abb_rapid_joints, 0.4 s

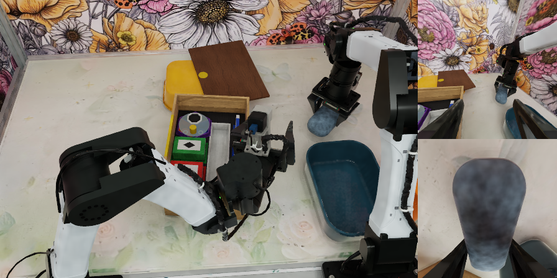R joints -1 122 96 -63 -1 44, 409 -308 51, 0 0 -100, -70 -71 0, 63. L joints -73 112 51 69 -49 -4, 259 -112 211, 91 -40 8, -41 -90 17, 77. Camera -240 47 813, 61 -4 -79, -6 -100 0
T_ROB_R: MoveAbsJ [-0.8,122.3,95.8,-63.0,-0.7,43.7], vmax, fine, tool0;
T_ROB_R: g_MoveTo 63.4;
T_ROB_L: MoveAbsJ [-73.3,112.4,51.2,68.7,-49.2,-4.1], vmax, fine, tool0;
T_ROB_L: g_MoveTo 77.1;

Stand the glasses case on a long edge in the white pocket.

T_ROB_R: MoveAbsJ [2.2,114.8,93.2,-54.9,-5.1,26.6], vmax, fine, tool0;
T_ROB_R: g_MoveTo 22.9;
T_ROB_L: g_MoveTo 77.6;
